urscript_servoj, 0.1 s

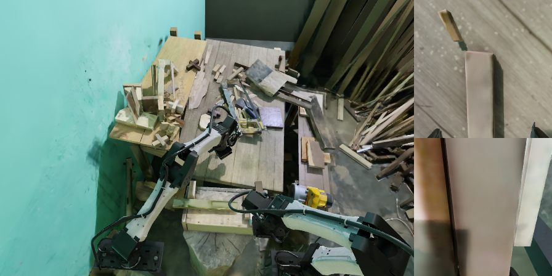R joints 53 77 36 -50 2 51, 111 -158 155, 2 -4 -100, 4 -100 4, 30. L joints -32 161 136 -50 -4 23, 504 5 59, 27 -8 -96, -79 -59 -17, 62. Camera -125 42 1076, 56 3 -83, 7 -100 1
servoj([0.9309, 1.3509, 0.6209, -0.8658, 0.0393, 0.8953]) # right
rq_move(171) # right
servoj([-0.5543, 2.8147, 2.3784, -0.8666, -0.0642, 0.4023]) # left
rq_move(82) # left

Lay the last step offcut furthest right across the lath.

servoj([0.9559, 1.3893, 0.6639, -0.8500, 0.0065, 0.9198]) # right
rq_move(216) # right
servoj([-0.5481, 2.8564, 2.4140, -0.8417, -0.0602, 0.4081]) # left
rq_move(79) # left
